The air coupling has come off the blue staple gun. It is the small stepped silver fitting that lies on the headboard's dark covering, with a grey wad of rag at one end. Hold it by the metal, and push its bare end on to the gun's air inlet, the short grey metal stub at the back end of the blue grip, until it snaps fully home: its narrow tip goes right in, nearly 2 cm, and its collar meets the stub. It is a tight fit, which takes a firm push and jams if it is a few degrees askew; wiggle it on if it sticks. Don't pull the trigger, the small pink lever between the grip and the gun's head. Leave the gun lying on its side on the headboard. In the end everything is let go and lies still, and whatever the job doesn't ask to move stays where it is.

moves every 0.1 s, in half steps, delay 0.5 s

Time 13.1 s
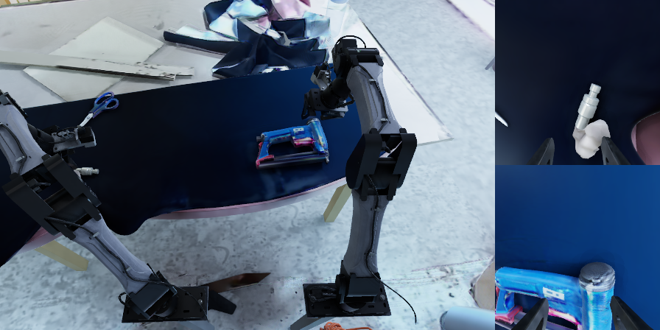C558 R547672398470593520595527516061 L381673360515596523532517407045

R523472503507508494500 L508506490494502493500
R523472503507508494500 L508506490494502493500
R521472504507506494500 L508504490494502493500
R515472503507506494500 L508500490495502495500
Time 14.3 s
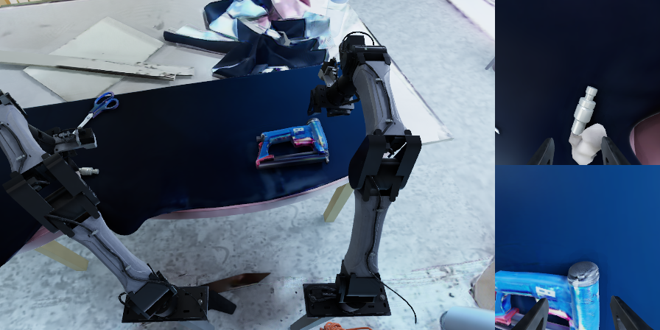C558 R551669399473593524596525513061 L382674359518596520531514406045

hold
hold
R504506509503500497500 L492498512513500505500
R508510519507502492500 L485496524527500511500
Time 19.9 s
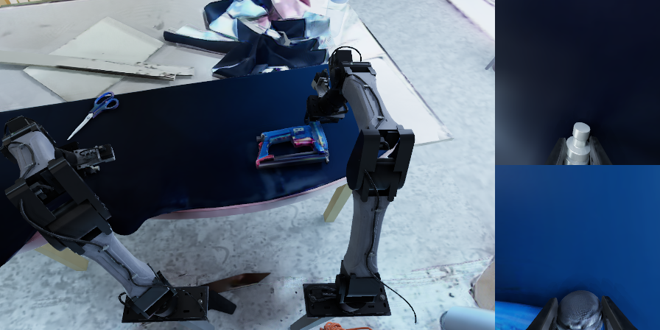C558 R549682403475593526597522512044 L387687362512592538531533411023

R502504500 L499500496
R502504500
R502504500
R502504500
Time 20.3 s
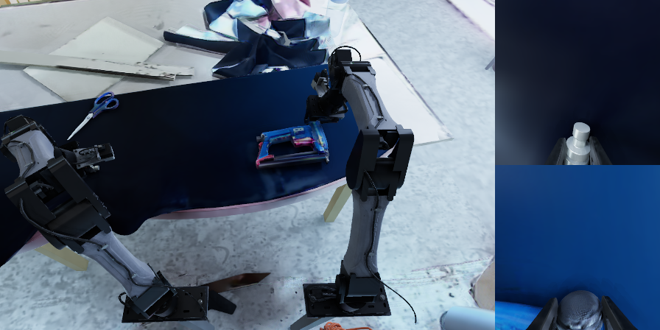C558 R549682403476594525597522512044 L387687362512592538532533411023

R502504500
R502504500
R500504500
R502504500
R502504500 L493500504500484502490
R502504500 L484498510501466504490
L486498509501462504490
R500504500 L486498509501462506490
L495502503499476506490
L502502498499488504490
L501502496498494502522
L502500498498494502522
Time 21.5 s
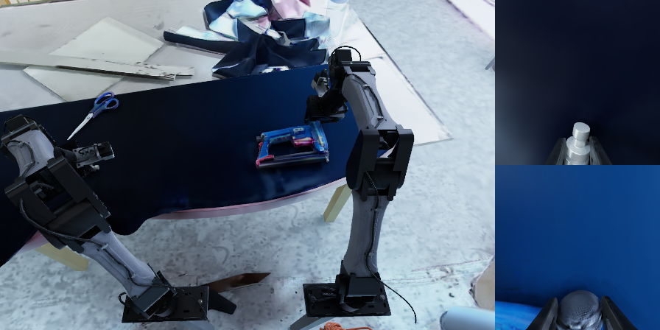C558 R549682403476594525597522512044 L387687362512592538535532412023

L501498496495496505536
L505504485488498503521
L505510474479506507511
L505516468469512509500
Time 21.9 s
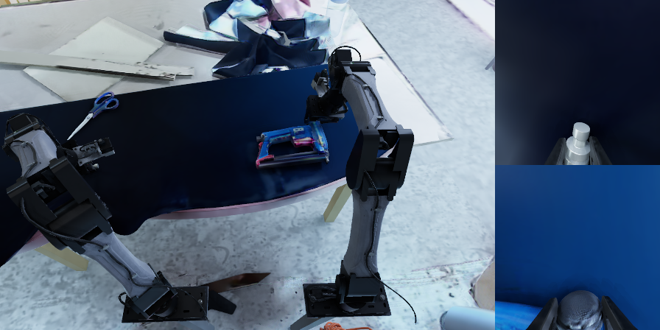C558 R549682403476594525597522512044 L386687363508592539544531416025

L500516471466516512500
L497514478466518514500
L492510492474516514500
L489506505481514514500
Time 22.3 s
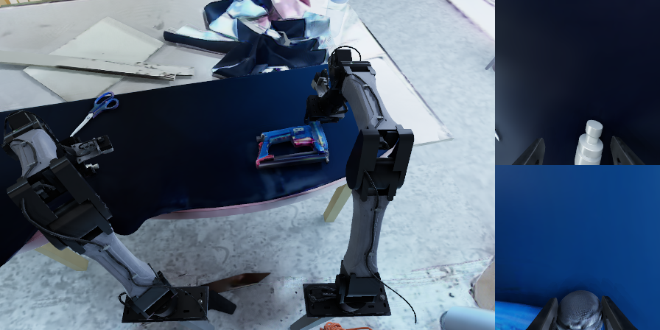C558 R549682403476594525597522512044 L385685365506591541543535417063

L489504505488508511500
L489504505492506510500
L488502503496504509500
L488502503498502509500
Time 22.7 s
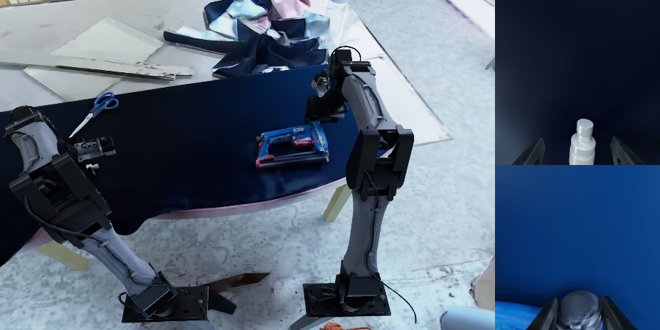C558 R549682403476594525597522512044 L386686363505595530536526410063

L488502503500502508500
L488502503500502508500
L488502503500500508500
L489502505499500506500
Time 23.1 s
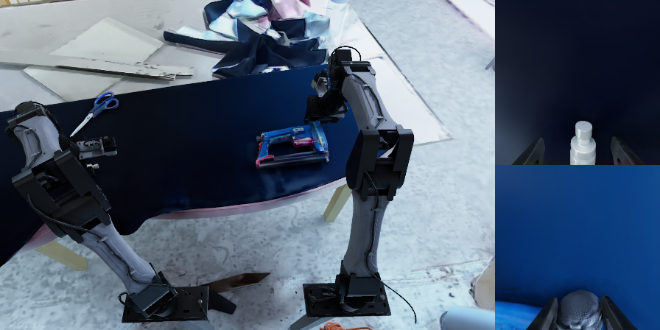C558 R549682403476594525597522512044 L386687364505597523532521408063

L489502505
L488502503
L491502504
L491502504
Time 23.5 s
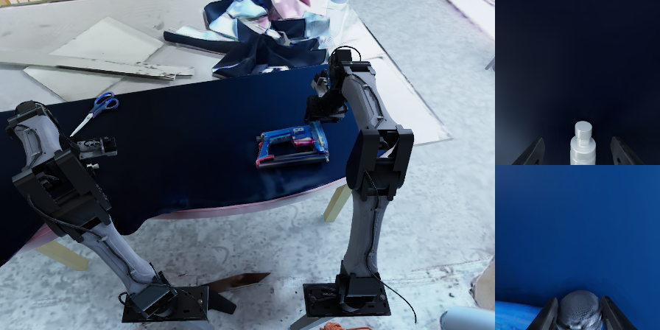C558 R549682403476594525597522512044 L386687364504597523531520407063

L493502506
L493500506
L495502505
L497502505
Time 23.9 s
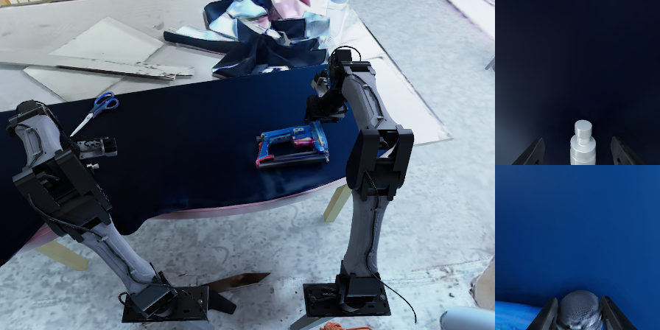C558 R549682403476594525597522512044 L385687364503598522530520407063

L499502504
L499500504
L499500504
hold
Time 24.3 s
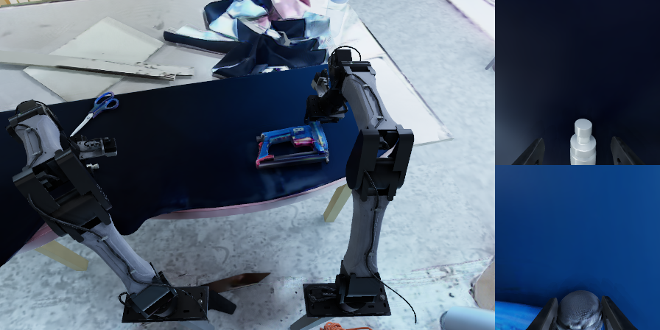C558 R549682403476594525597522512044 L385687363502598522530520407063

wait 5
L495502507
L494502510
L494502510502500500491
L499504506502500500491
L501504504502500498494
L503502503
L503502503
L503502505
L505502505503500497460
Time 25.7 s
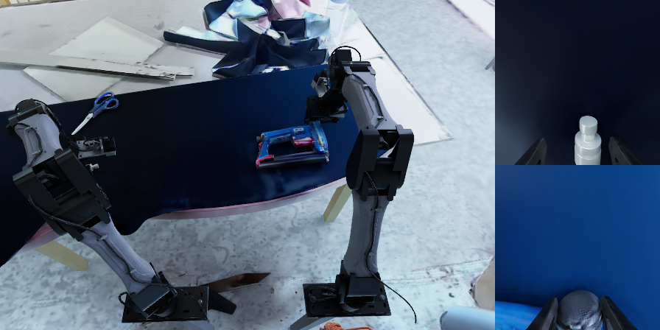C558 R549682403476594525597522512044 L384687364500598521530520407057

L503500505503500497460
L505498505503500497474
L507496503503500497485
L507496503503500497486
L507496503503500497486
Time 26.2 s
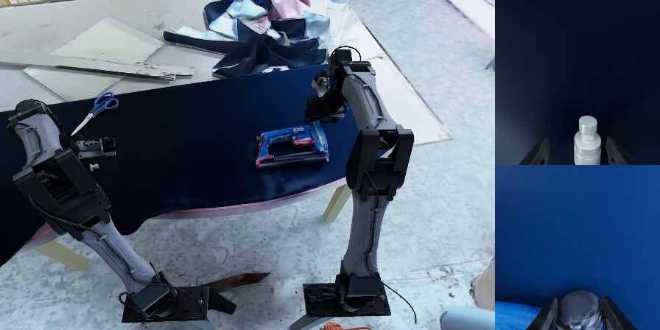C558 R549682403476594525597522512044 L383687364500598520530519407045

L507496503
L508496500
L508496498
L507496496
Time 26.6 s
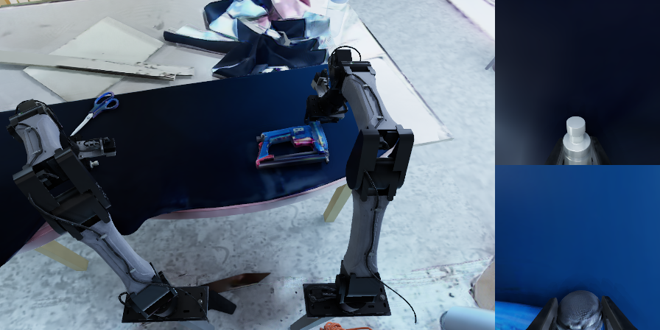C558 R549682403476594525597522512044 L383688364500598521530520407023

L507496496
L507496496
L507496496
L505498497
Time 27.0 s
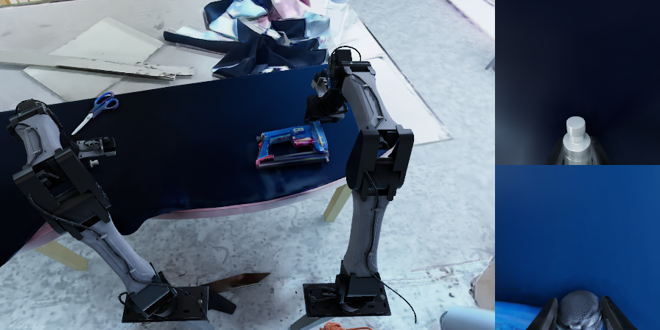C558 R549682403476594525597522512044 L383688365500598522530521407023

L503496497
L503496497
L503498497
L503498497
L501498496
L501498496
L501498496
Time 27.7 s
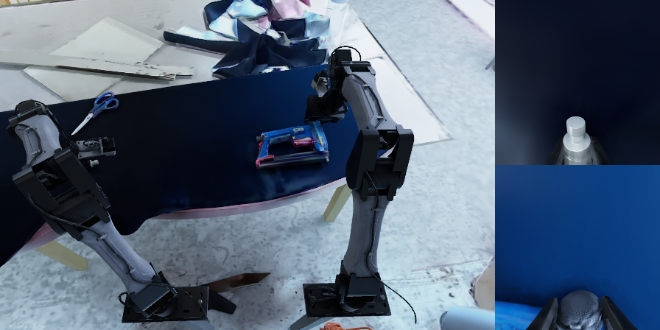C558 R549682403476594525597522512044 L383688365501597523530521407023

L503498497
L503498497
L502498498
L510486492495498497490
L519476486491494496490
L537460490493494497490
L553446499496492499490
L569434518503496505490
L577426534511498512490
L590430538513498514490
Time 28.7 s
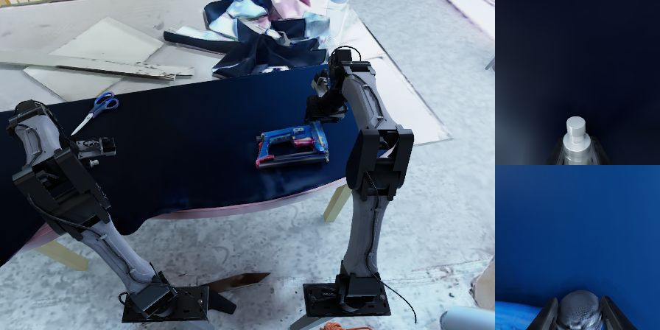C558 R549682403476594525597522512044 L383688365501597523530521407023

L598440536513498514490
L607452538511498514490
L610456544514498515490
L615460551518498515490
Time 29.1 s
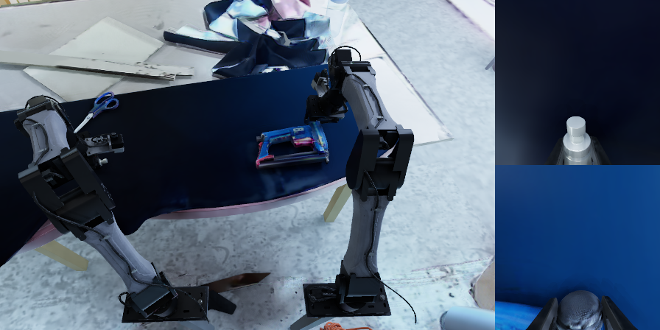C558 R549682403476594525597522512044 L391686365505598519532516407023

L620462552519496514490
L621466558521496514490
L624466561523496513490
L624472563525498513490
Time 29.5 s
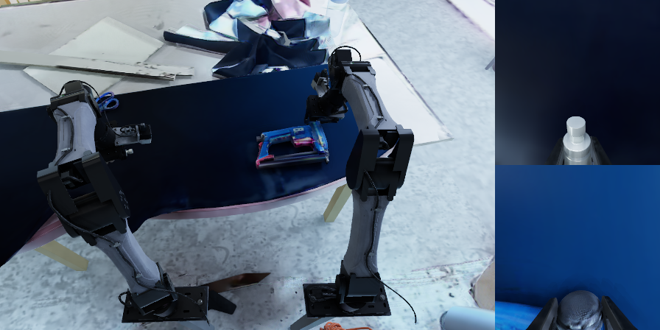C558 R549682403476594525597522512044 L413679369506598521526519405023

L624474563527498512490
L620482562525498511490
L616488565523498509490
L608496565520494508490
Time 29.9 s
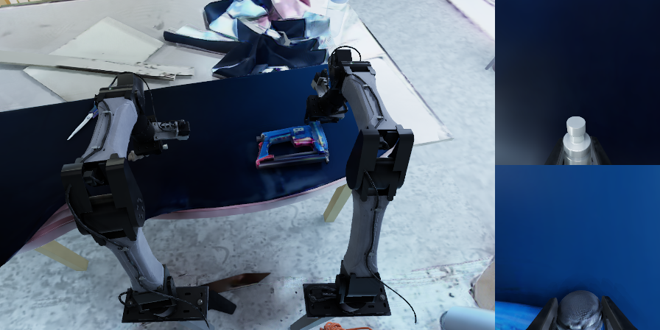C558 R549682403476594525597522512044 L438678373506598520520519404023

L603498570520492508490
L594496567520492506490
L591494568521492504490
L576494565521492504490
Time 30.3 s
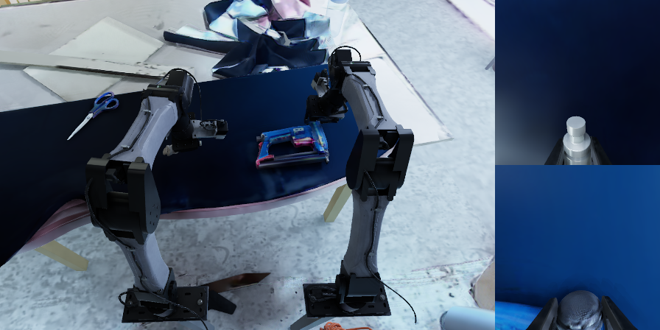C558 R549682403476594525597522512044 L459678376505597523513523403023

L567496561521494504490
L549494557521494502490
L538490553521496502490
L525486550521496502490
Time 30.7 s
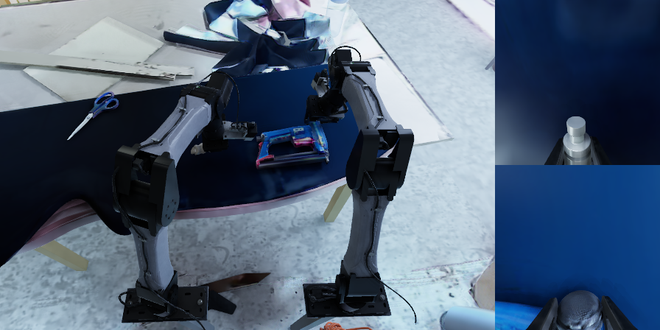C558 R549682403476594525597522512044 L480682379504597522509522403023

L521482551521498502490
L517480550521498502490
L515480550521498502490
L513480550521498502490
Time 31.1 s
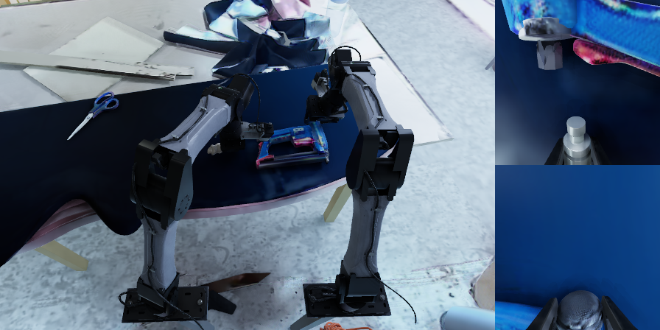C558 R549682403476594525597522512044 L490685381504597522508522403023

L513480550521498502490
L513480550521498502490
L513480550521498502490
L511482543519498502490
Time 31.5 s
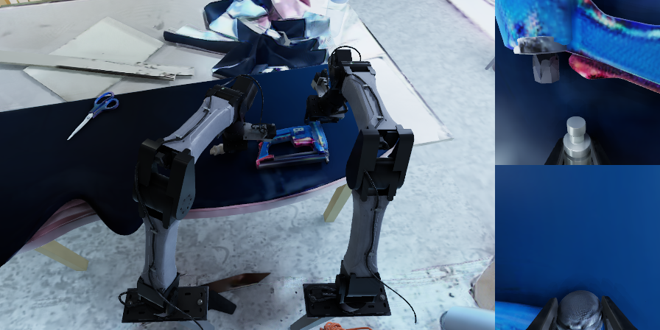C558 R549682403476594525597522512044 L492686381504598522508521403023

L506488529513498501490
L503492516508498500490
L500498508
hold
hold
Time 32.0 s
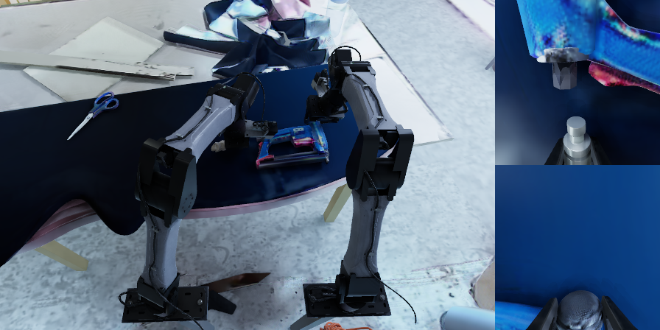C558 R549682403476594525597522512044 L492685383504597525508525403023

L499502496
L499502496
L499502496
L499502496
